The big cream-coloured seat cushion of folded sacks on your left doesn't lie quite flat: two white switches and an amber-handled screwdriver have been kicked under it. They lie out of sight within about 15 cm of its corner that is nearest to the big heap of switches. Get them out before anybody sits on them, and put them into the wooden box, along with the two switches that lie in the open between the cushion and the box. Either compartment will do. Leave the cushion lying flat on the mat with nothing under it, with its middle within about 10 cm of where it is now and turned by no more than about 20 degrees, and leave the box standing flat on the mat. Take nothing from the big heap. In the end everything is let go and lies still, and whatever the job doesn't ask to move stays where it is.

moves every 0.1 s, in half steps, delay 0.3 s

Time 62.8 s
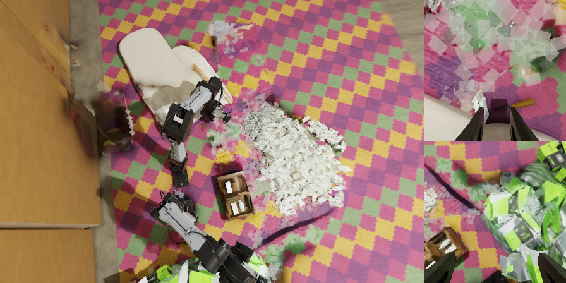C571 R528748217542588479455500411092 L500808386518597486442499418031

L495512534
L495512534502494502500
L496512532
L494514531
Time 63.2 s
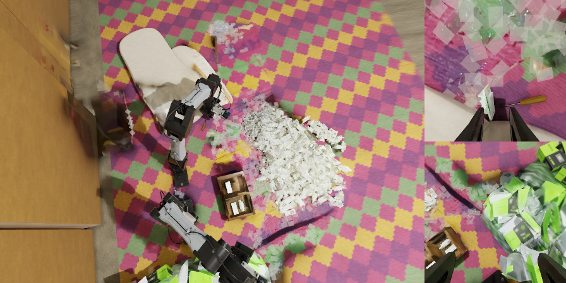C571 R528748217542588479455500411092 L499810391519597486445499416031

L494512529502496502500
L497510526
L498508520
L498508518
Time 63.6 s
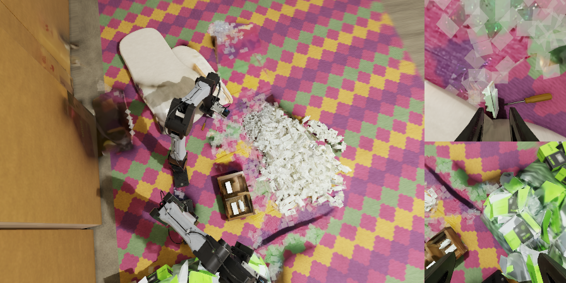C571 R528748217542588479455500411092 L499811393519597486447499415031

L498508518
L499508516
L498506512
L496504507
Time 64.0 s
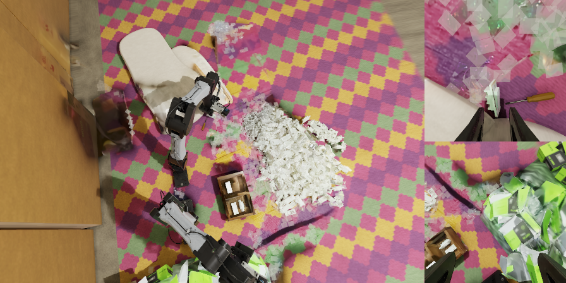C571 R528748217542588479455500411092 L499811394519597487447499415031

L499502506
hold
hold
hold
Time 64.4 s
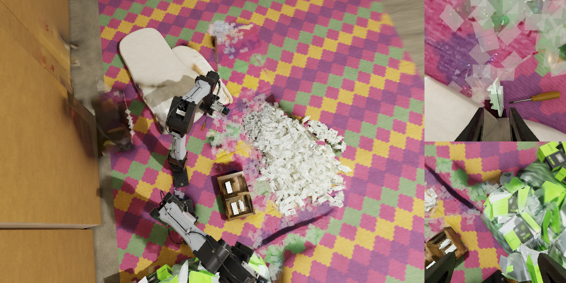C571 R528748217542588479455500411092 L499812396518597487447499415031

hold
L502518498500500500510
L505532495500500500510
L505542487498500502506
L499546473491500502500
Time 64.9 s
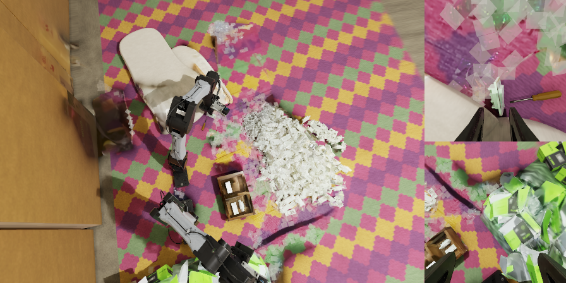C571 R528748217542588479455500411092 L499812397519598489447500415035

L496544469489498504500
L498540469491498504500
L500534471491500502500
L500534469491500504500
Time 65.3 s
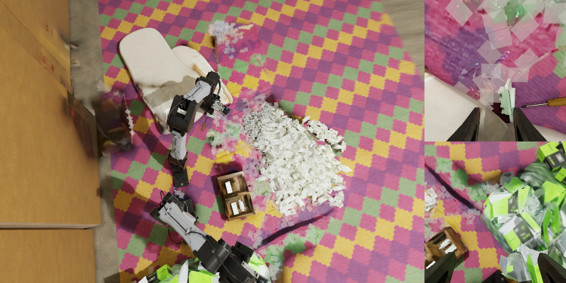C571 R528748217542588479455500411092 L500816399520598491447503415040

L501534467491500504500
L501536467491500504500
L501534465489500504500
L501534465489502504500
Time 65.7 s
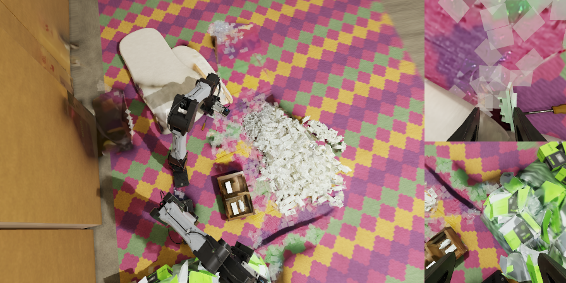C571 R528748217542588479455500411092 L500819399520598492448503415040

L501534465489502504500
L501534465489502504500
L501534465489502504500
L501534465489502504500
L501534465489502504500
L501534465489502504500
L501534465489502504500
L501534465489502504500
L501534465489502504500
L501534465489502504500
L501534465489502504500
L501534465489502504500
L500500500500500500500
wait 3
L503502496
L502496492493500503500
L499488485489502504500
L500490482491502502500
L502492478
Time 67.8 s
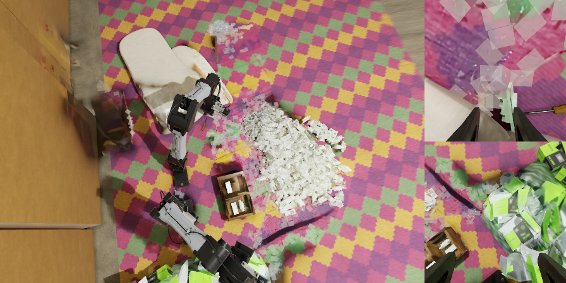C571 R528748217542588479455500411092 L500819400520598492449504414040

L503494474
L504494472
L502496472
L501494476
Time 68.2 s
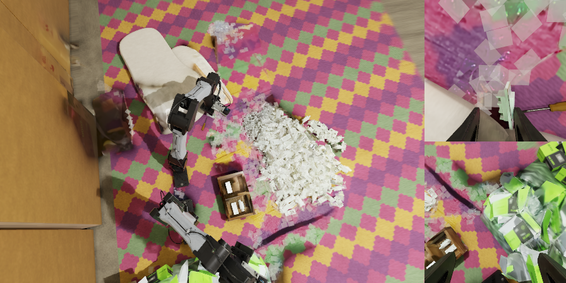C571 R528748217542588479455500411092 L500818399519598490448501414040

L500492478
L500492480
L500492480
L501492484
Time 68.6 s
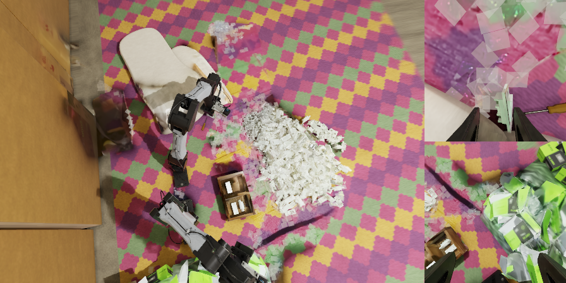C571 R528748217542588479455500411092 L500818398519598489448500415040

L502492490
L502496492
L501500494
L501500496
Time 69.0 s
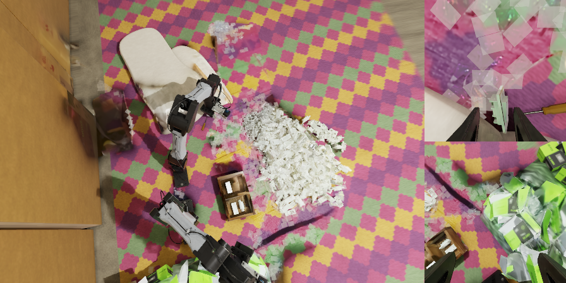C571 R528748217542588479455500411092 L500818397519598489447500415040

hold
hold
L499504494
L500510492
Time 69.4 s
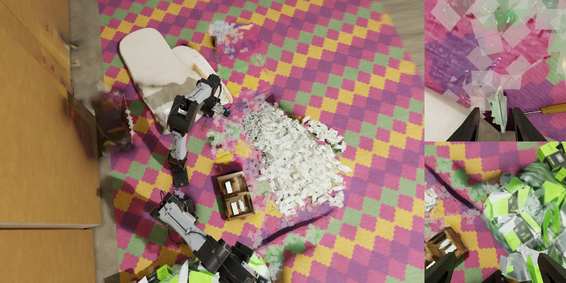C571 R528748217542588479455500411092 L500818396519598489448500415040

L500516492
L503516496
L504516501
L505518503
L505516503
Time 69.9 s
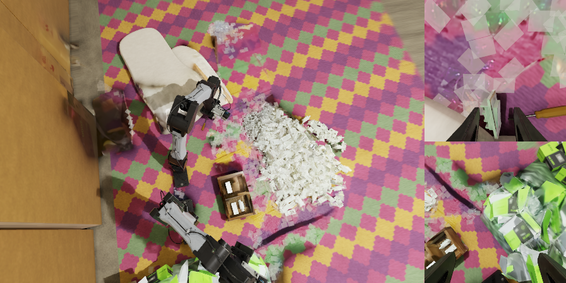C571 R528748217542588479455500411092 L499819394518597487448498415040

L504518503
L504522503
L504522503
L502520500
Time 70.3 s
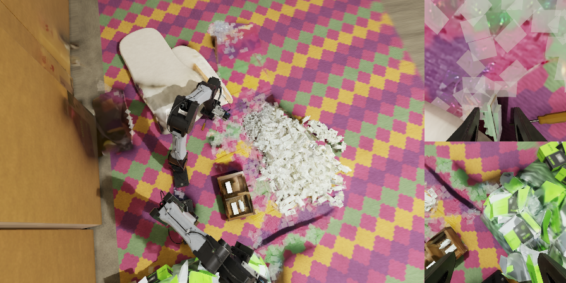C571 R528748217542588479455500411092 L500821394519597488448500415040

L502518500
L500518500
L500518500
L498518498
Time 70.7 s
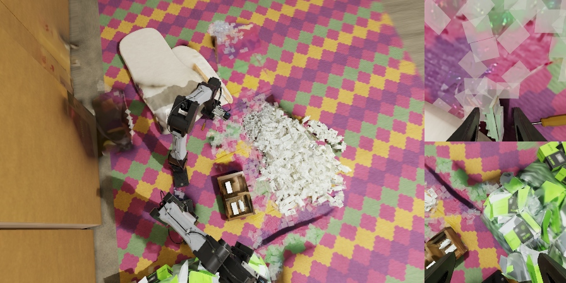C571 R528748217542588479455500411092 L500821394519598489448500415040

L498514498
L498508500
hold
hold
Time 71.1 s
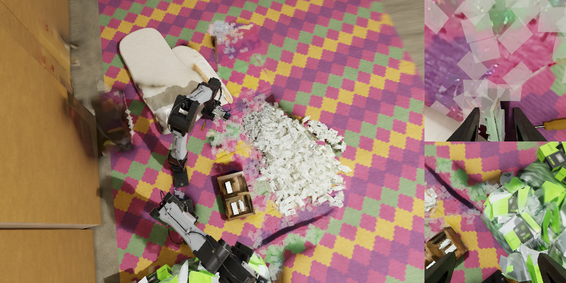C571 R528748217542588479455500411092 L501823394519597488448500415040

hold
L500500502500500500460
L500500500500500500460
L500500500500500500477
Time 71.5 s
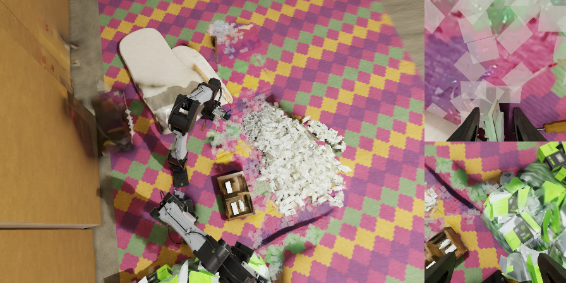C571 R528748217542588479455500411092 L500823394519597488448499415040

L500500500500500500477
L500500500500500500477
L500460498
L501418496
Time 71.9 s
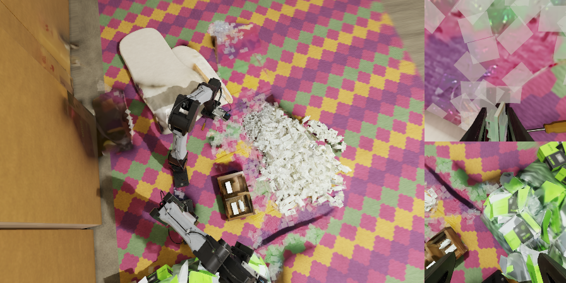C571 R528748217542588479455500411092 L500823394519597488448499415024

L512394482504506499490
L530378482516510493490
L536392462516516491490
L534414454514516493490
L530438443511516494490
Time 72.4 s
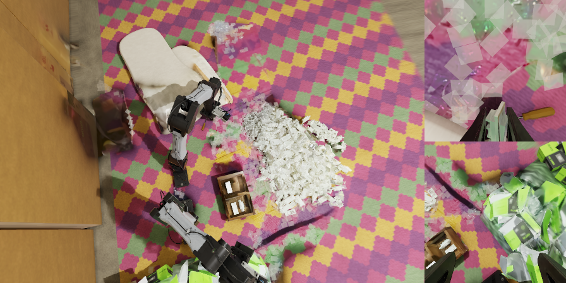C571 R528748217542588479455500411092 L500814388515597481445493417024

L528454432507516495490
L522470421505516497490
L519478416502514498490
L519482416502514498490
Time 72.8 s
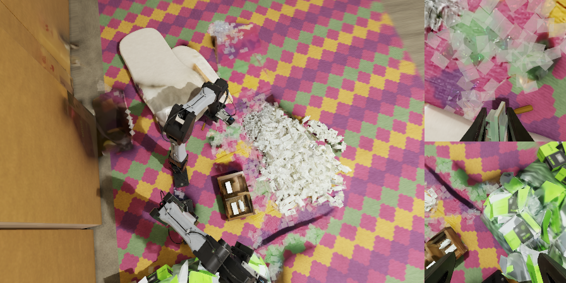C571 R528748217542588479455500411092 L506805381516597484437498422024

L521482418502514498490
L521484418503514496490
L520486420503514496490
L522486421503514496490
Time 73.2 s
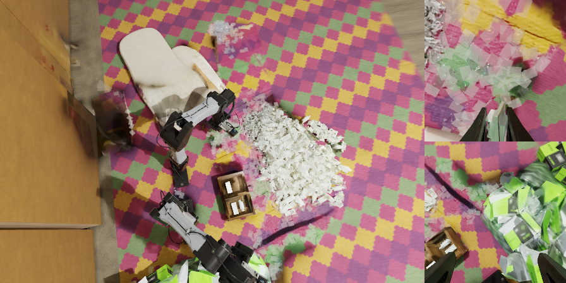C571 R528748217542588479455500411092 L510804365514597482428497431024

L522486421503512496490
L524486421503512495490
L524486421503512495490
L524486423503512495490
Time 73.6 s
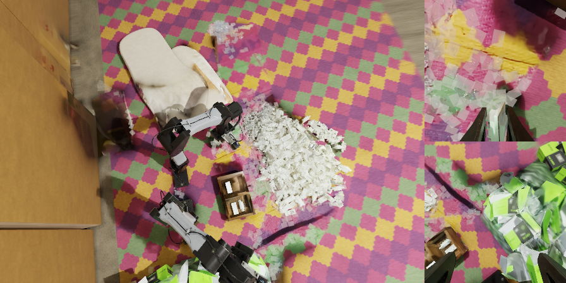C571 R528748217542588479455500411092 L513803353511597480421496439024

L522488423503512496490
L522488423503510496490
L522488423503510495490
L521488425503510495490
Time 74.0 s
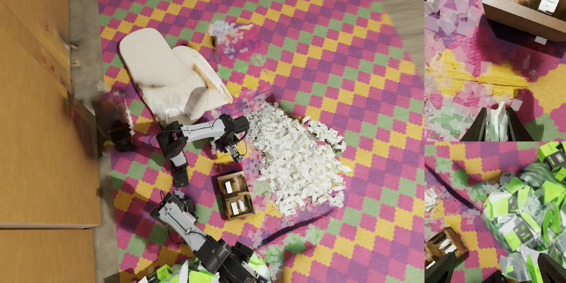C571 R528748217542588479455500411092 L518803339509598480415497448024

L521488425503510496490
L523488427503512496490
L529488428503512496490
L537486430503512495490
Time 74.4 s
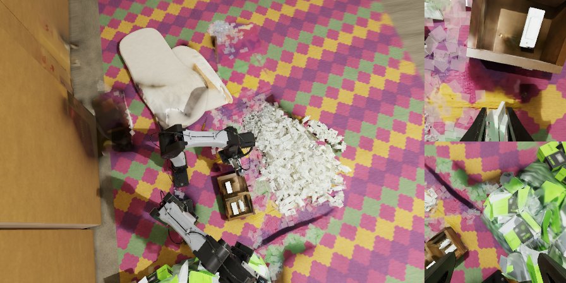C571 R528748217542588479455500411092 L521803324507598479409497458024

L543482427502512492490
L543486429502510490490
L543494429502510490490
L535518448504506493490
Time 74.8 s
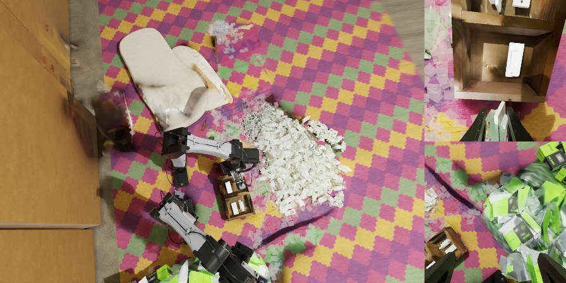C571 R528748217542588479455500411092 L524804309502598478405495469024

L529536467504504493490
L519528488503500495490
L504534501
L499536506
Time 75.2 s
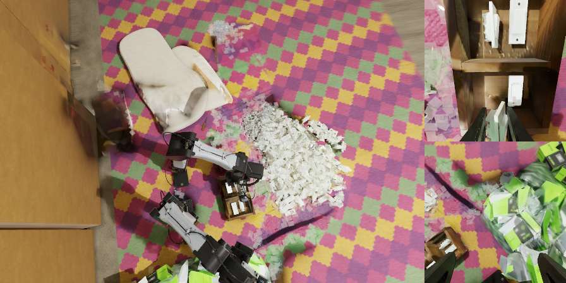C571 R528748217542588479455500411092 L529807299503597477403497476024

L497538505
L494534507
L497526505
L497520505
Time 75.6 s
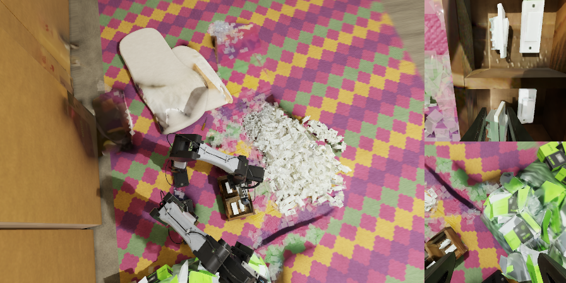C571 R528748217542588479455500411092 L530813298505597477403499476024

L499518506
L499518506
L499518506
L499516506
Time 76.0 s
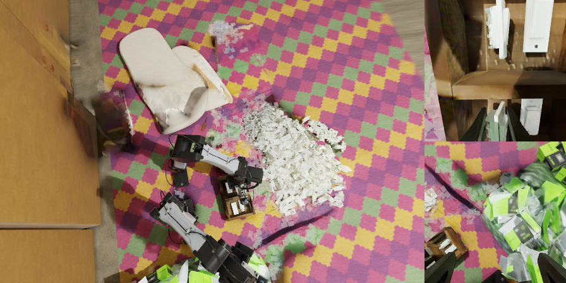C571 R528748217542588479455500411092 L530818298504597477403498476024

L499510506
L499504506
L499502506
L501500506
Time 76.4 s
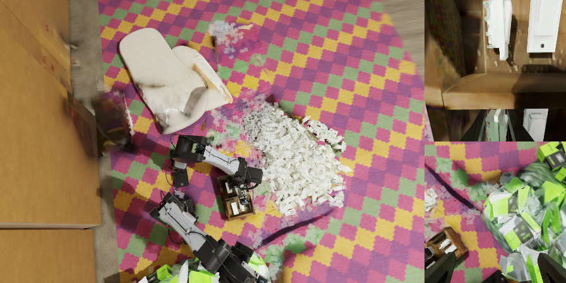C571 R528748217542588479455500411092 L530821298504597477403498476024

L501500506
L501500504
L501500504
hold
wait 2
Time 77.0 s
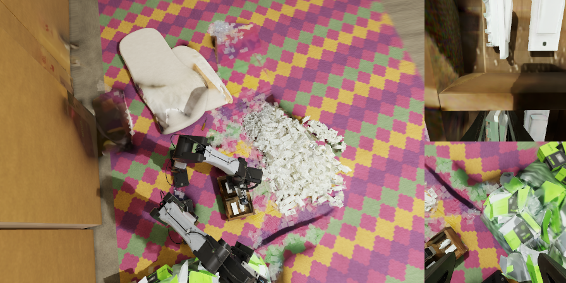C571 R528748217542588479455500411092 L530821299504598478403499475024

hold
hold
L500498500500500500514
L500498500500500500508
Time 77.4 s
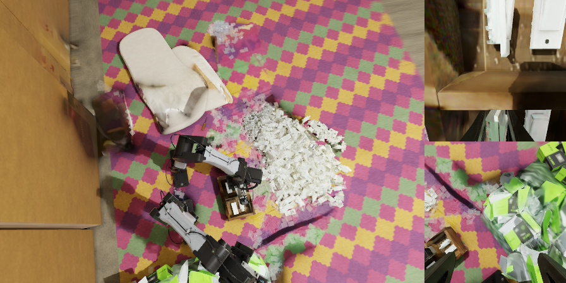C571 R528748217542588479455500411092 L530821299504598479403499475024

L500498500500500500506
hold
hold
hold
hold
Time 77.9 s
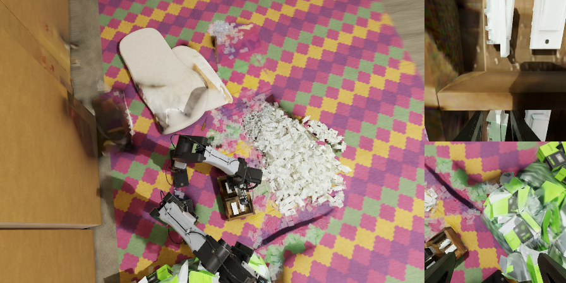C571 R528748217542588479455500411092 L530821299504598479403499475032

L509484498499500496500
L519472496499500494500
L522444494497500493500
L528416493498500491500
L525392505497488487500
L517384518497478485500
L503412535497464487500
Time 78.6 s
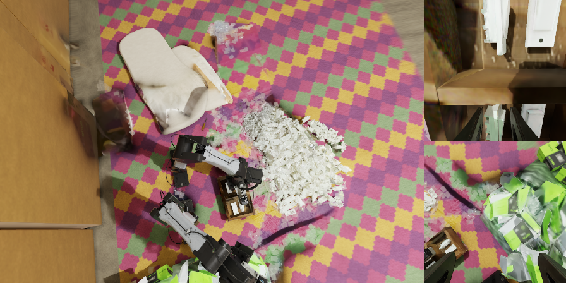C571 R528748217542588479455500411092 L529817299501598480403496475032

L500446549498454487500
L490474559499446494500
L473494562500444500500
L469500563500444502500
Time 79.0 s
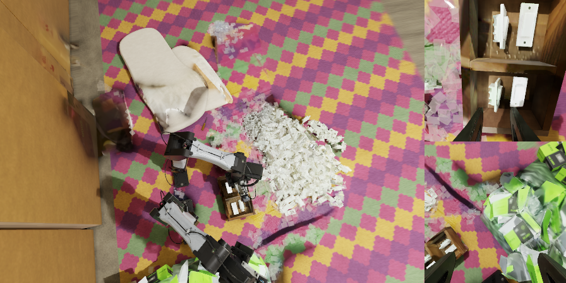C571 R528748217542588479455500411092 L529804301509597479406501466032

L471498563500442500500
L473496562500442500500
L475498562500442498500
L475500562500444500500
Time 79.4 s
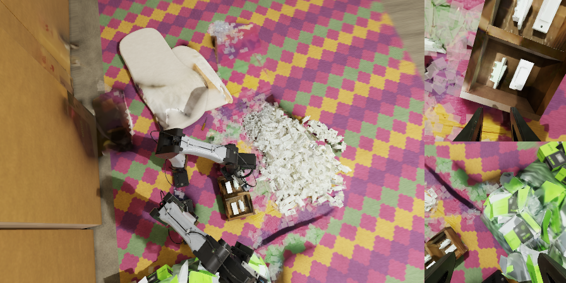C571 R528748217542588479455500411092 L524803310514597482419501442032

L473500562500444500500
L473500562500444498500
L469500561500444498500
L469500561500444500500
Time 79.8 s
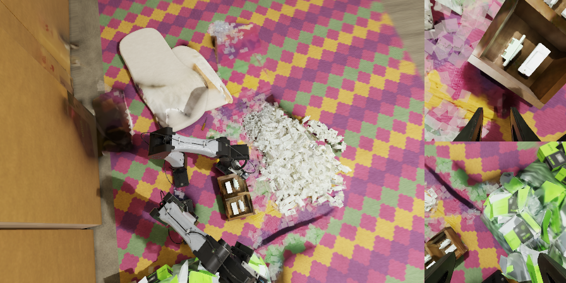C571 R528748217542588479455500411092 L520803319518597487439501421032

L471500561500444500500
L469502563500444500500
L465502562500446502500
L463502560500446502500
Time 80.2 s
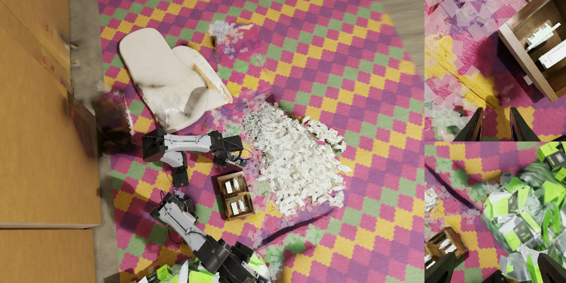C571 R528748217542588479455500411092 L515803328522597492463501407032

L463502560500446502500
L461504559500446502500
L461504559500446502500
L460504557499446504500
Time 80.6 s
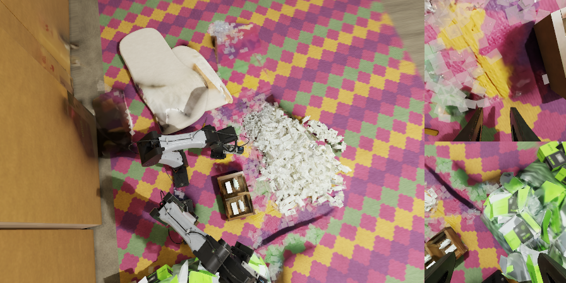C571 R528748217542588479455500411092 L511803337524597498491500400032

L460504557499446504500
L460504557499446504500
L460506557500446502500
L460508555500448502500
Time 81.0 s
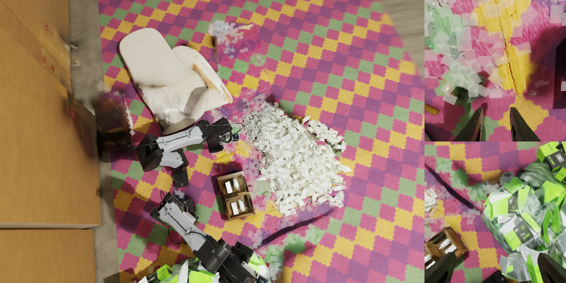C571 R528748217542588479455500411092 L506803346524597505520500402032

L458510555499448504500
L462514558499446504500
L463518560499446504500
L461522559499446504500
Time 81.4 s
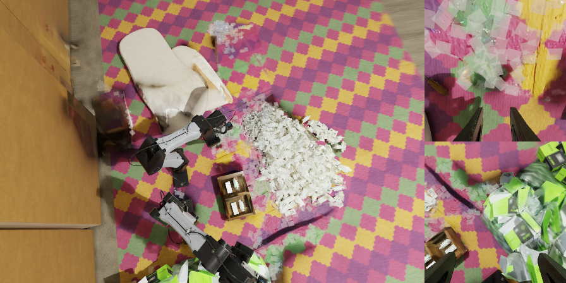C571 R528748217542588479455500411092 L500804355521597510546499411032

L459522559499446504500
L461524553499448504500
L464524546499454504500
L470522539499462504500
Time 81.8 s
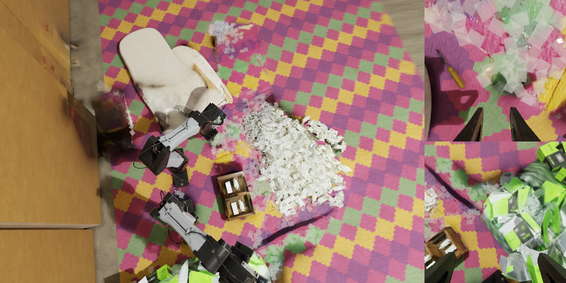C571 R528748217542588479455500411092 L495806365517597515571499430032

L476516526499474504500
L479516522499478504500
L480514520500478502500
L480516520499478504500
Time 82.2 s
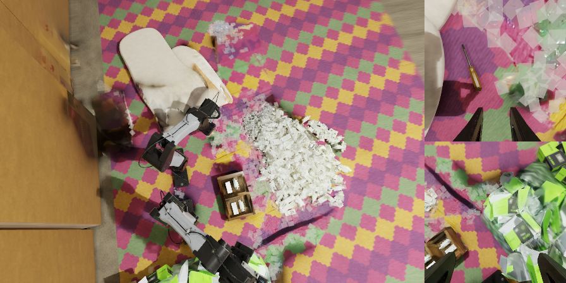C571 R528748217542588479455500411092 L492809371513598518583499445032

L480516518497480504500
L480514520499482504500
L480512520499482504500
L481512521500482502500
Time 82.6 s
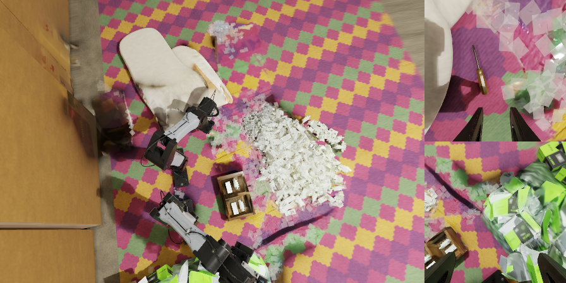C571 R528748217542588479455500411092 L491811374512598518588498452032

L484510517500486502500
L487506512502490502500
L490504508501494504500
L490504508
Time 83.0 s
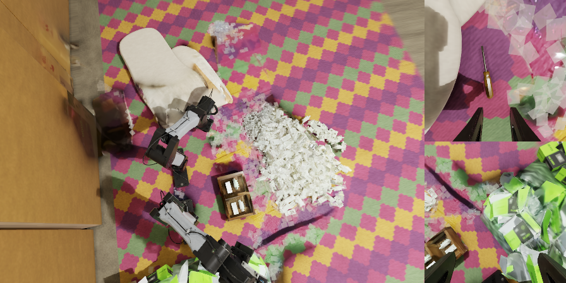C571 R528748217542588479455500411092 L489812376510598518591498458032

L491504506
L491504506
L493502507
L495502505
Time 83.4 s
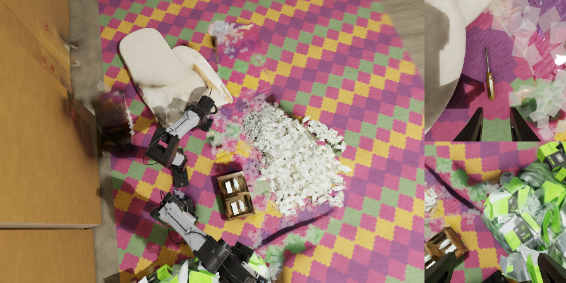C571 R528748217542588479455500411092 L489812376510598519592499460032

L497500504
hold
hold
hold
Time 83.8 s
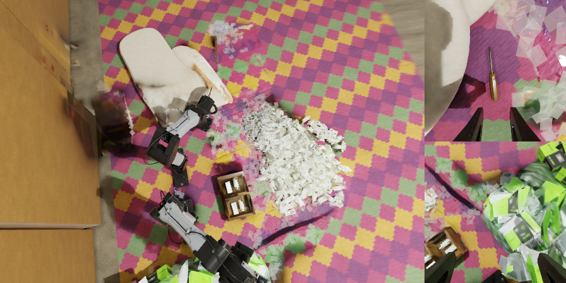C571 R528748217542588479455500411092 L488813377508598519592500461032

hold
L501516504500496498507
L502532509500494498507
L498542502496492499500
L493534493493494503500
L495526493496494501500
L498524498498494502500
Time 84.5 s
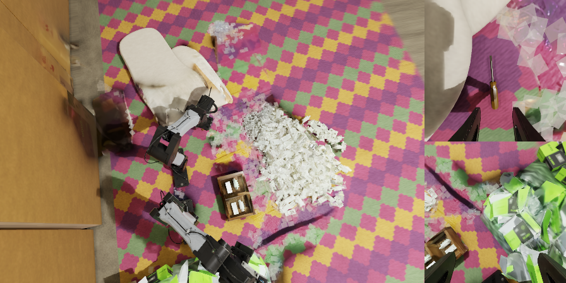C571 R528748217542588479455500411092 L489815379509597521593500463038

L497526495498494502500
L497526493496494501500
L497522493
L497522495498496502500
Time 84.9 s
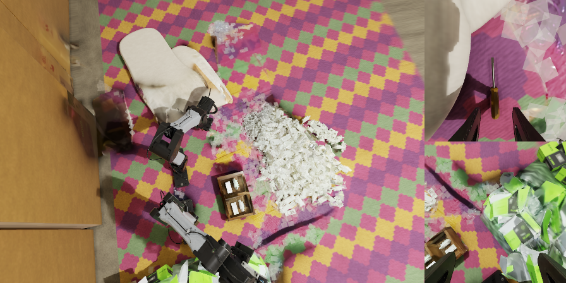C571 R528748217542588479455500411092 L489819380508598521594500466038

L497522493
L495518493
L496512491
L496508491
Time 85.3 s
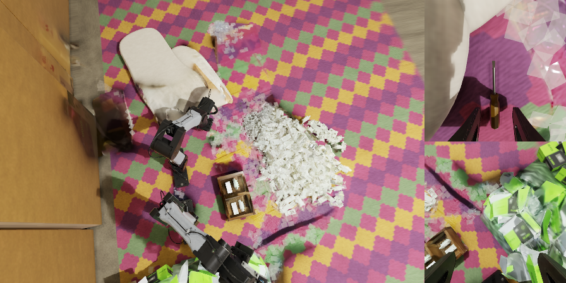C571 R528748217542588479455500411092 L489822381508597521595499469038

L498506491
L498506491
L497506493
L499504494
L499502496
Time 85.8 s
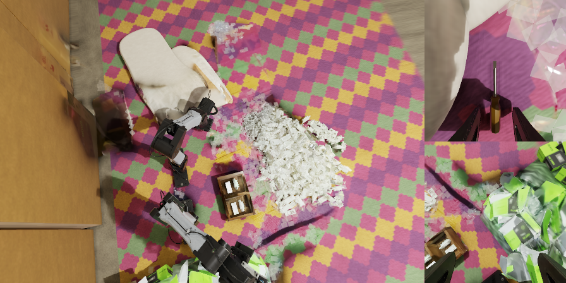C571 R528748217542588479455500411092 L489823380507598521595500469038

hold
hold
hold
hold
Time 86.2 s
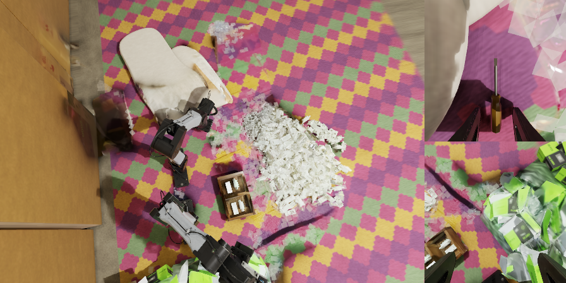C571 R528748217542588479455500411092 L488824380507598520595500469038

L500500500500500500462
L500500500500500500462
L500500500500500500486
L500500500500500500491
L500500500500500500491
L500500500500500500491
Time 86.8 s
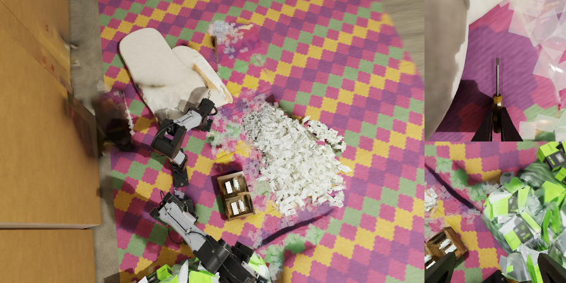C571 R528748217542588479455500411092 L488824380507598520595500469011

L500460498
L503418496
L517390487505504497491
L540378492516510491491
L546400473514514491491
L545424458512514492491
